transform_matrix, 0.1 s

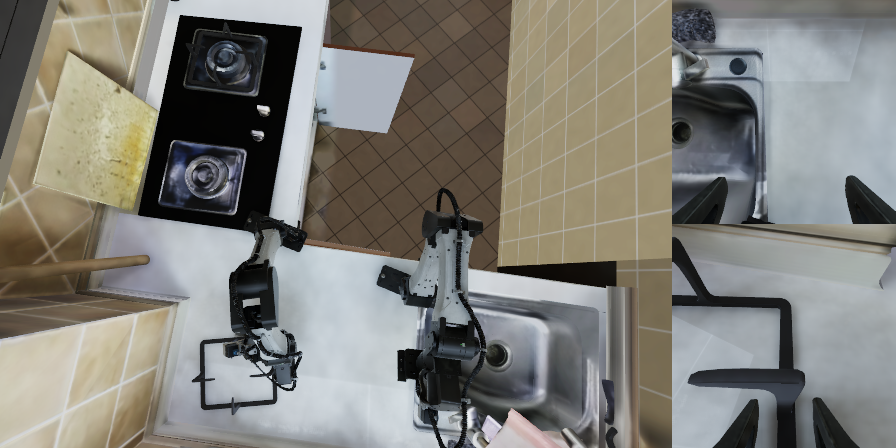R 350 -192 23, 37 -77 -52, -89 -46 4, 38. L 201 285 215, 47 14 -87, 27 -96 0, 83. Camera 53 3 1070, -14 -6 -99, -38 92 0
right matrix: 0.269 -0.887 0.375 0.350 -0.442 -0.460 -0.770 -0.192 0.856 0.042 -0.516 0.023; gripper: 0.038
left matrix: 0.839 0.270 0.472 0.201 0.234 -0.963 0.136 0.285 0.491 -0.004 -0.871 0.215; gripper: 0.083

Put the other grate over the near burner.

right matrix: 0.241 -0.888 0.391 0.357 -0.450 -0.459 -0.766 -0.205 0.860 0.009 -0.510 0.030; gripper: 0.039
left matrix: 0.840 0.270 0.471 0.201 0.234 -0.963 0.135 0.285 0.490 -0.003 -0.872 0.214; gripper: 0.084
